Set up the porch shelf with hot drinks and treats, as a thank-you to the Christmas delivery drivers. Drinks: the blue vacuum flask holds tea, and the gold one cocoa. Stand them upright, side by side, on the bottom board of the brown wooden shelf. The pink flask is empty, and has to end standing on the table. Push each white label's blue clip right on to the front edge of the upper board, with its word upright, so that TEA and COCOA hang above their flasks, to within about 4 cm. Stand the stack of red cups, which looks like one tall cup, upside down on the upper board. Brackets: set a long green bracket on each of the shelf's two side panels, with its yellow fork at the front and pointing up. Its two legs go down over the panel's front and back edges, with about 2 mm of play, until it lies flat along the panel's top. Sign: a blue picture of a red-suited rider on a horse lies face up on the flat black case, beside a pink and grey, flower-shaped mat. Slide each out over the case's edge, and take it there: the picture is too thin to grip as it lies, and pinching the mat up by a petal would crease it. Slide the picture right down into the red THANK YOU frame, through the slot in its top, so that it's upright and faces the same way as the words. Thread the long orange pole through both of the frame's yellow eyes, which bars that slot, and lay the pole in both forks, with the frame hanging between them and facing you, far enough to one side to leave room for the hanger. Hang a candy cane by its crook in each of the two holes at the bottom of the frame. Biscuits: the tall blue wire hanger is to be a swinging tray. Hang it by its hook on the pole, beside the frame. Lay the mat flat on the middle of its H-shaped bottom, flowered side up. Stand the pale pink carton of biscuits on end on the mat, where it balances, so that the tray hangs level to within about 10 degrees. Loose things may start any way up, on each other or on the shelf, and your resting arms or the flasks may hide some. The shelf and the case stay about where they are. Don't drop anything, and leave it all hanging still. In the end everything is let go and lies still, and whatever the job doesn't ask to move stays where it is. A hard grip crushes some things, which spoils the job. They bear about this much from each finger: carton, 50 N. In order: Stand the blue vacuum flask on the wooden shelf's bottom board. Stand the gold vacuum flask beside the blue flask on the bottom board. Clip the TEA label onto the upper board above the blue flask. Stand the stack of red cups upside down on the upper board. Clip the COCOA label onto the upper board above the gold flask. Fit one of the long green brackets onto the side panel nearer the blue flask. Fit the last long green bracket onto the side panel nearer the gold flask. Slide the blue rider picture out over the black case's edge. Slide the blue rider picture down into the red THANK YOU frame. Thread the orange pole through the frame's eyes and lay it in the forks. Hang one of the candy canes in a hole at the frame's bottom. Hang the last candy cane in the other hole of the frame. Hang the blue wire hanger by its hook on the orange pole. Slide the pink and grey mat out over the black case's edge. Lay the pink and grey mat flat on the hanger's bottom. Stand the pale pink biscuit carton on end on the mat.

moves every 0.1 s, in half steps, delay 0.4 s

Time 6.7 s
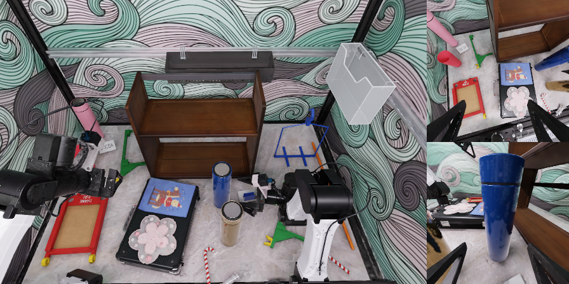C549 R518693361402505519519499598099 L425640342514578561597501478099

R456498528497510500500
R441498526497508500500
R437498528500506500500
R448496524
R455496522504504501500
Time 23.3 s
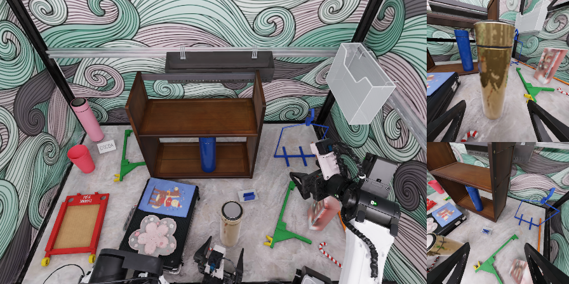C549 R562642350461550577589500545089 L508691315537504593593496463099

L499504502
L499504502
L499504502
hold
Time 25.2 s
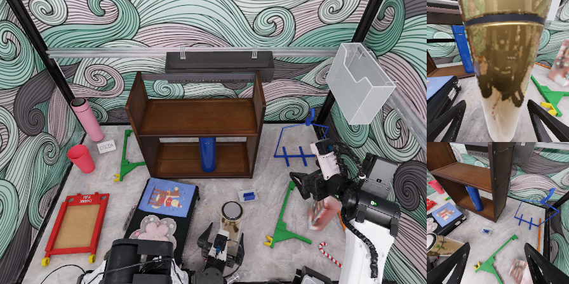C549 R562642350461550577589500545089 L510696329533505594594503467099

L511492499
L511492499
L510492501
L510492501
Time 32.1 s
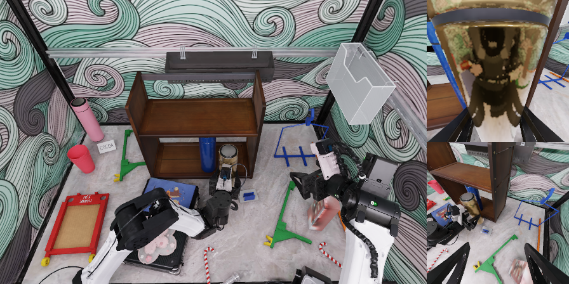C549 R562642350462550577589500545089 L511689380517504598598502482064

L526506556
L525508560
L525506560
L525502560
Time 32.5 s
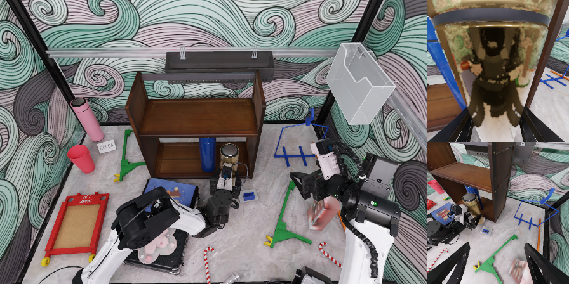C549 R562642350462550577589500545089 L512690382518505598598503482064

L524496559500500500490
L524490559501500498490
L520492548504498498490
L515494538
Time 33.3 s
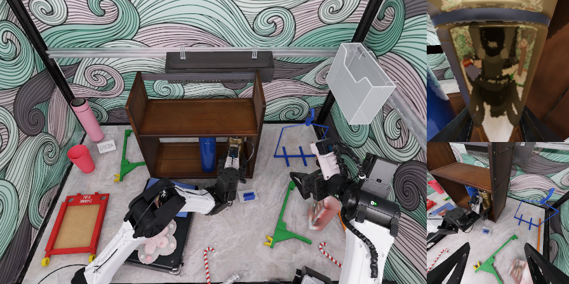C549 R562642350462550577589500545089 L519690402517505598598501483064

L503502503
L502504501
L502506501
L502506501
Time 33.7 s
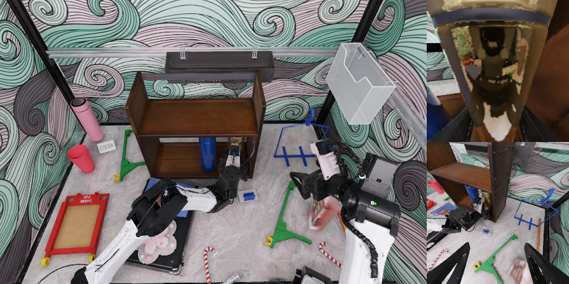C549 R562642350462550578589500545089 L520692404517505598599502483064

L502506501
L500506500
L500506500
L500506500
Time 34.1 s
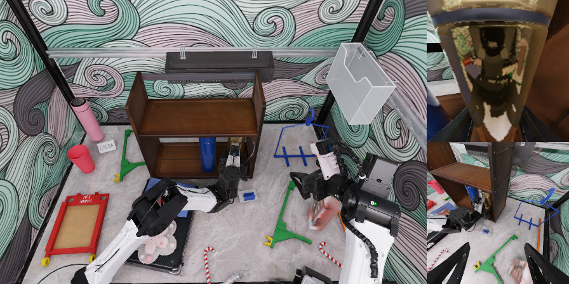C549 R562642350462550578589500545089 L520692405517505598598501483064

L500506500500500500526
L500506500500500500526
L500506500499500502524
L498512499
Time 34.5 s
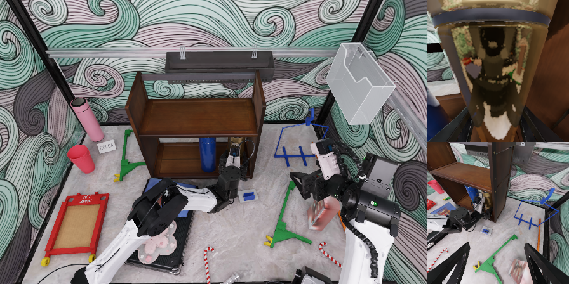C549 R562642350462550578589500545089 L520692405517504598598501483064

L498516499
L498516499
L498516499
L498514499
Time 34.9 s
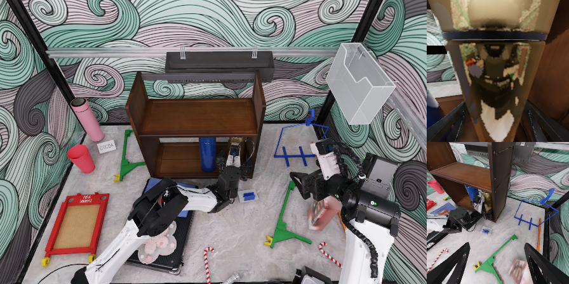C549 R562642350462550578589500545089 L520690405517502598598500483089

L498512499
L498508499
L498506499
hold
hold
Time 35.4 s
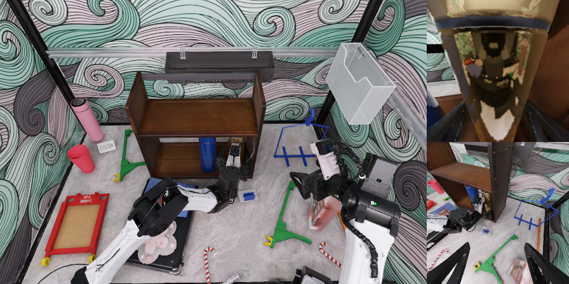C549 R562642350462550578589500545089 L520691405517504598598501483090

hold
L498498493
L496494486501500498500
L490484471
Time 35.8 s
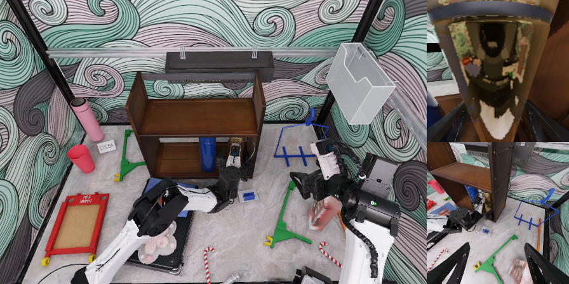C549 R562642350462550578589500545089 L520692405517504598598502483090

L492464457502498494500
L495440446505498491500
L502404442509498486500
L513392435509506489495
L518402432504514495495
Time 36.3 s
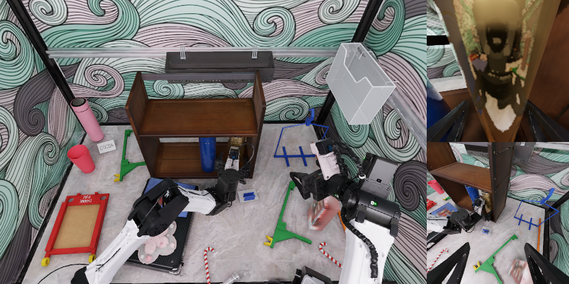C549 R562642350462550578589500545089 L518698403517508598598506483090

L519430427494528508489
L522456421483540520492
L524474413474554531486
L524482406469564534490
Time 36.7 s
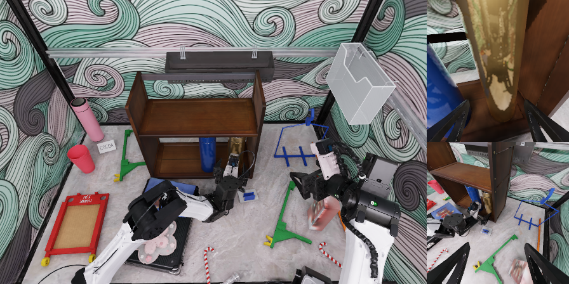C549 R562642350462550578589500545089 L517696394518511598598509480087

L522490399463572534485
L518496395459578536490
L509510390453586537482
L495520388448592540487
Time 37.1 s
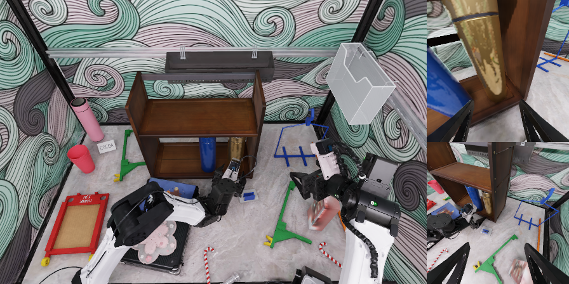C549 R562642350462550578589500545089 L517695384533525591591517462071

L483528396445594540493
L478528398441596539500
L507508438451584527500
L533494476463570516500
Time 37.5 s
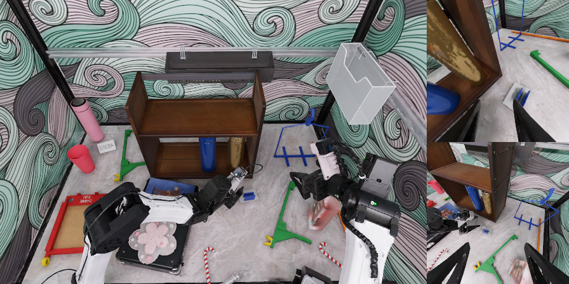C549 R562642350462550578589500545089 L519697369556551566567520428050

L546502502478548508500
L540516508485530506500
L519510495492518504500
L514492493497512500500
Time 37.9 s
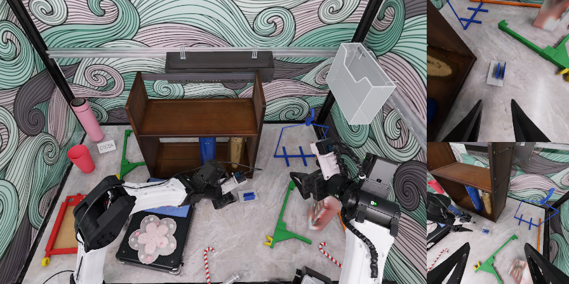C549 R562642350462550578589500545089 L517700362563573526531507405047

L508480494500508497500
L510474498501506496500
L512474502502504494500
L512474502502504494500
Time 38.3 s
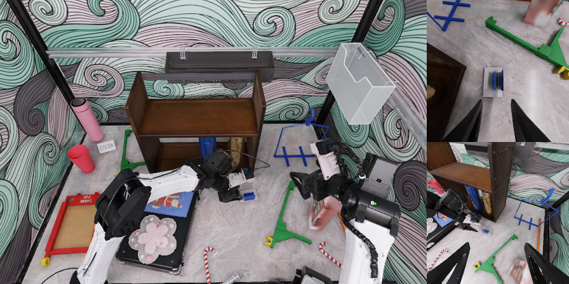C549 R562642350462550578589500545089 L522704365563577511517500401047

L509478502502502494500
L507484501
L503488500
L502490501
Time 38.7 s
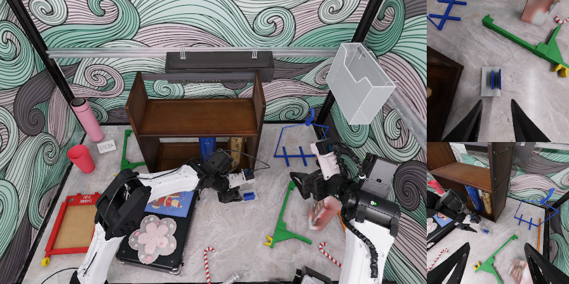C549 R562642350462550578589500545089 L522704364563577509515499401047

L502490501
L502490501
L502490501
L502490501
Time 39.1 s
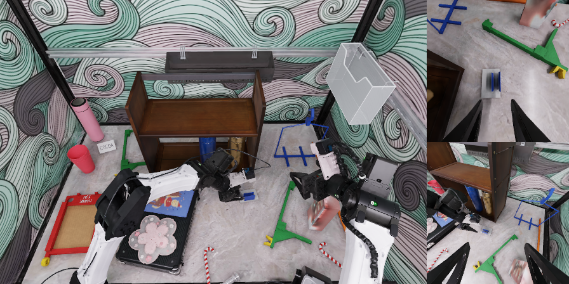C549 R562642350462550578589500545089 L523703364564577509514499401047

L502490501
L502490501
L502492501
L502492501
L502492501
L502492501
L502494501
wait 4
L506506502
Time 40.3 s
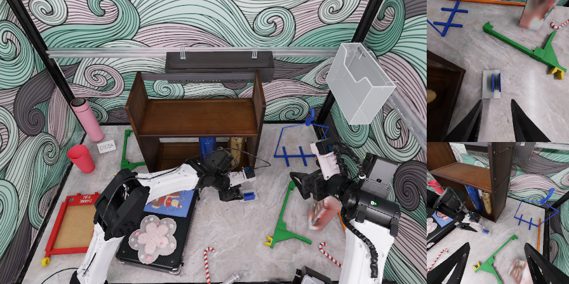C549 R562642350462550578589500545089 L523701364564576509514500401047

L510510506500498500500
L525524511501496498500
L537540512501494498500
L543564510499494502500
L543590505495494506500
L537596497494496510500
L528588495494498510500
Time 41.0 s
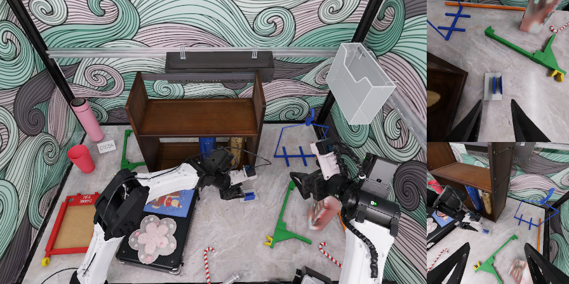C549 R562642350462550578589500545089 L525699366566574511515501401047

L518568497495498509500
L513554500496498507500
L506548500496498507500
L503548497496498507500
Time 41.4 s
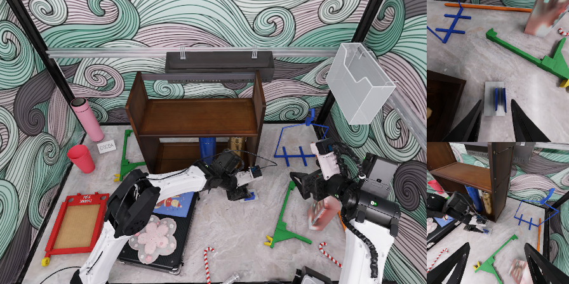C549 R562642350462550578589500545089 L531705367567574512516501401047

L500552494495498509500
L501552493495498509500
L501552493494498508500
L498548493494498508500
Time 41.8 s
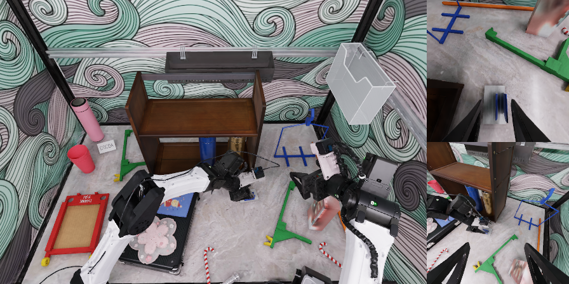C549 R562642350462550578589500545089 L533707368567573512516502401047

L498530493496498505460
L498508499499500502460
L500496500501500498475
L500496500500500500482
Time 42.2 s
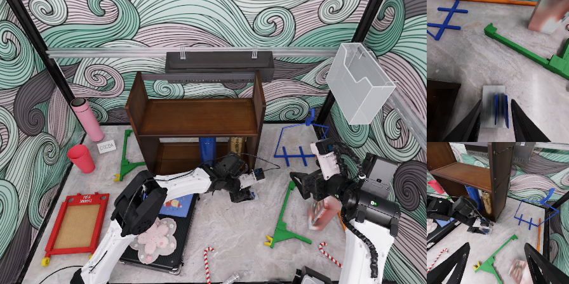C549 R562642350462550578589500545089 L533711368565575512517501401047

L500496500500500500482
L500496500500500500482
hold
hold
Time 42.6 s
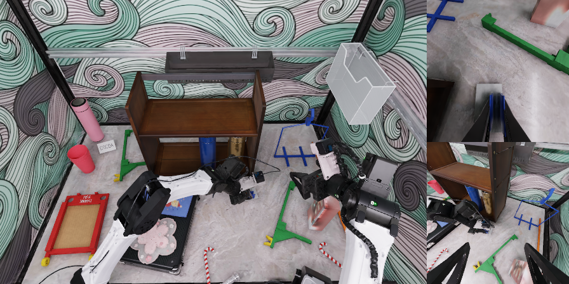C549 R562642350462550578589500545089 L533714367564576511517500402019

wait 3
L498490499
L496482499499498502490
L499444502498486493490
L503406505497474487490
L493362484487470476490
L482328459477472468490
L464316446460476461490
L458318444445478459490
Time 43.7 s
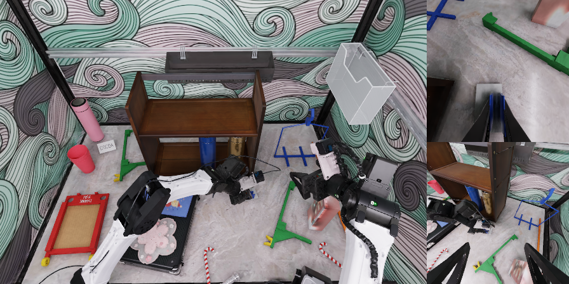C549 R562642350462550578589500545089 L533713367563576512520498402019

R489494504503502503505 L448332446426478461490
R477490509506504505505 L435346453409476465490
R453468525518512513506 L431352461395478469490
R438448539527522520500 L437342463387482470490
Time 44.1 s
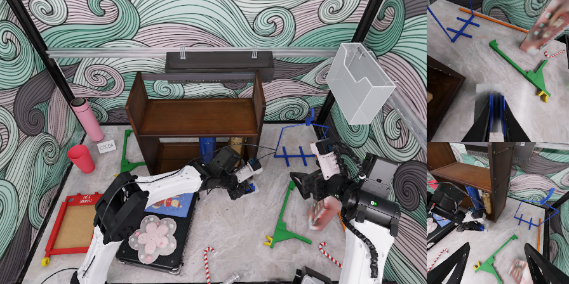C549 R562642350462550578589500545089 L530690362571569513532485407019

R411436540537516528500 L448328475386490467490
R397426539543512533500 L453320481389496464490
R381448523533500533500 L456344502406502466490
R374462509525490532500 L461382522418506470490
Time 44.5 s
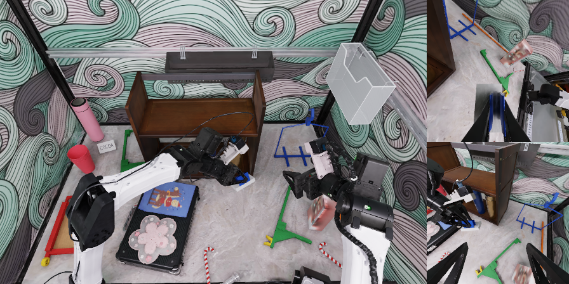C549 R555641351459546579589500546096 L522667358582558499538444426019

R405486504515492523500 L471442531440508481490
R435508503504494514500 L480488533458506491490
R472506508502502507500 L487508515473506495490
R493498512503506505500 L493504502484506497490
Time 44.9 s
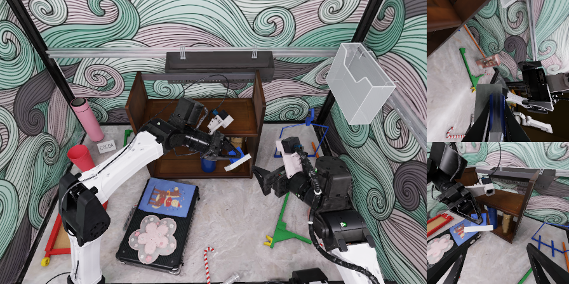C549 R532635351447529580584503555097 L516639361592536484528412460019

R502492510505506504500 L493494496491504495490
R504494508505506504500 L494494498494504495490
R502496507503506503500 L493496499495504496490
R504498508503506503500 L493496499498504496490
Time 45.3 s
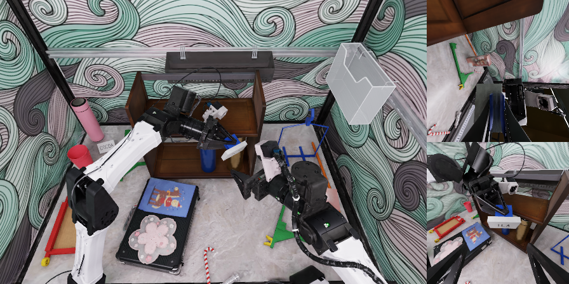C549 R520636350439525576579507561097 L513635366593528478523405478019

R503498505 L493498502
R502498504 L496500502
hold
hold
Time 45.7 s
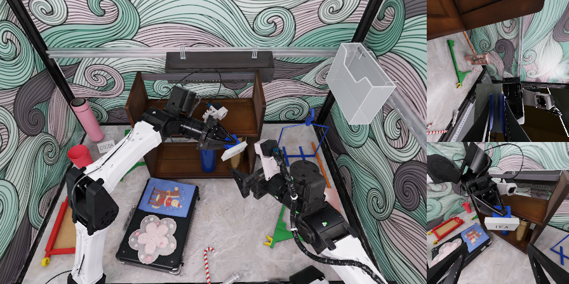C549 R520636351440524577580508560097 L513635366593527476522405480019

L502504501
L502504501
L502504501
L502504501
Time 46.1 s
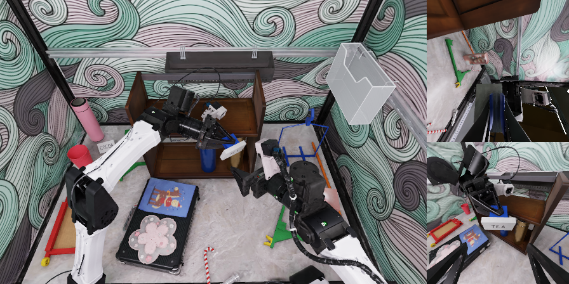C549 R521636352442523578581508558097 L512634366593525475521404481019

L502504501
L502504501
hold
hold
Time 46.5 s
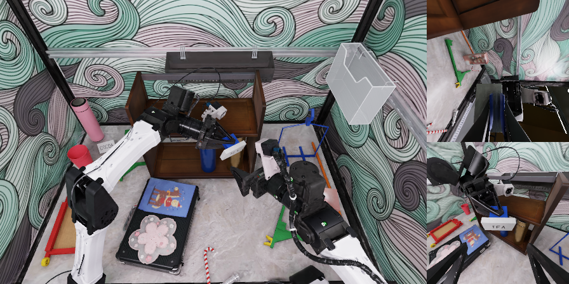C549 R521636352442523578581508558097 L512634366593525475520404480019

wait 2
R498500506502502501500
R496496515
R486494532505506504500
R479490547509508505500
R471498554506508502500
R469502552506506502500
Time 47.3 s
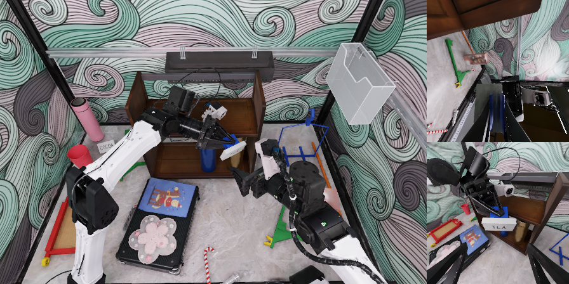C549 R520635352442522578581508558097 L513634366593525475521404480019

R475502545503504503500
R480490536505504504500
R489484525505502504500
R493478518507502504500
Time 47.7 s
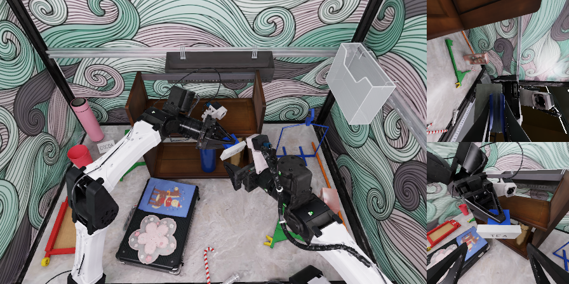C549 R516639359443524578582508557097 L513634366593525475521404480019

R497468510509502505500
R499466507509502505500
R499468507507502504500
R500470506507502504500
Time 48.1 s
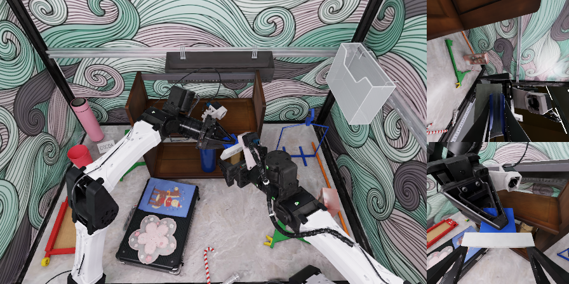C549 R512644364444527578582508557097 L513634366593525475520404480019

R500470506507502504500
R502476504505502504500
R500484503503500503460
R502494501502500501460
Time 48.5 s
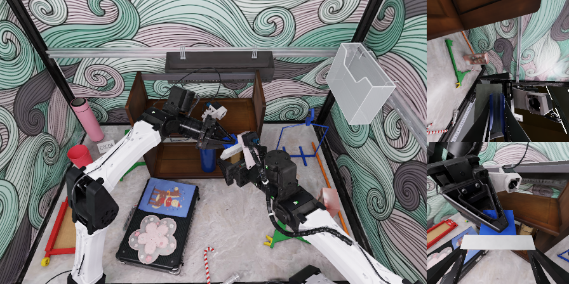C549 R512643364444526578582508557097 L513634366593525475520404480019

R500500500500500500460
R500502500500500500460
R500500500500500500460
R500500500500500500460
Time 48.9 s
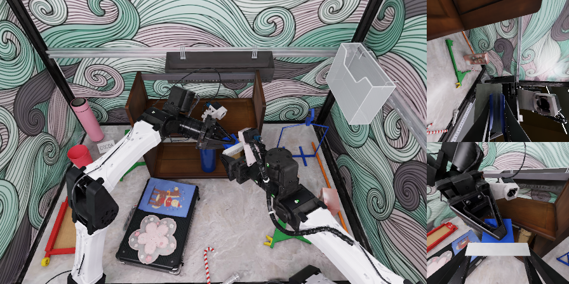C549 R512640365444523579582508556076 L513635366593525475521404480019

hold
hold
hold
hold
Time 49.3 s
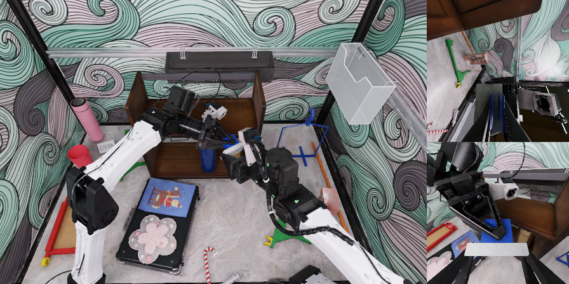C549 R512640365444523580583508556072 L513635366593525475521404480019

L499500502500500500523
L499500502500500500523
L500500500500500500520
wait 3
L487500497497502500500
L474500494496504502500
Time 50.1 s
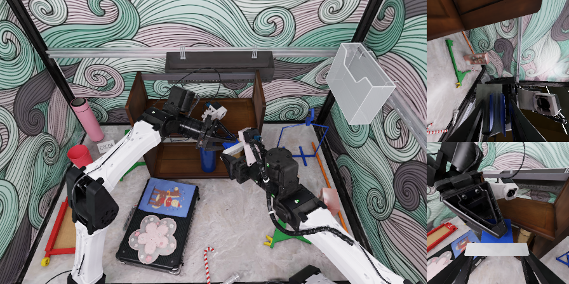C549 R512640365444523580583508556072 L513635366593525475521404480041

L447502510504498508500
L424500525511494512500
R501510508494514500490 L410488555539474519510
R503518515488528498490 L404488574561458527510
R516546521474566494490 L392492551572446539513
R533568525462602486490 L377474519582440545508
R495576525460598479490 L360468489584438547511
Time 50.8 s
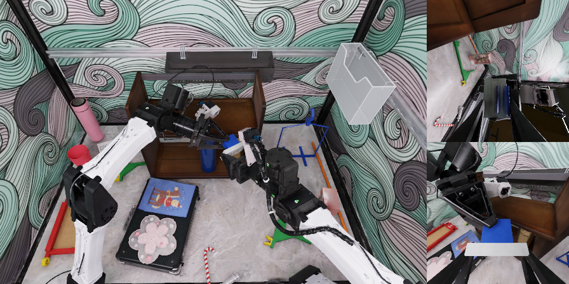C549 R512640365444523580583508556072 L506635369593530479525406477043

R461576525463586472490 L348468482584438547508
R441562542474560475490 L341494487572440548512
R435546558483540480490 L338520494561440546508
R479530556492530485490 L337540504546442544511
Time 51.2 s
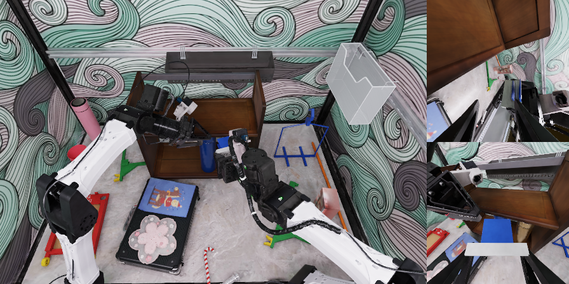C549 R507645367464535587593511534072 L490641374586551510551422464059

R511520543495524488490 L338546510539442541507
R530514520496516489490 L339538521533442535511
R532508511498512490490 L342534526530442533508
R525508505498508490490 L341528536522442529511
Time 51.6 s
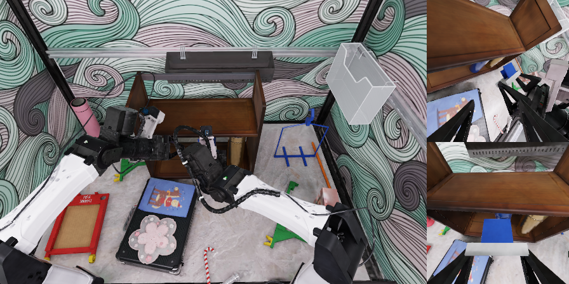C549 R490654376489549586599505509072 L467644367564560548577449461074

R520508501498508490490 L342528542519440527508
R520508501498506490490 L340526551516438524510
R520508501496506492490 L340526554515436523506
R516510500496506492490 L340524559512434523500
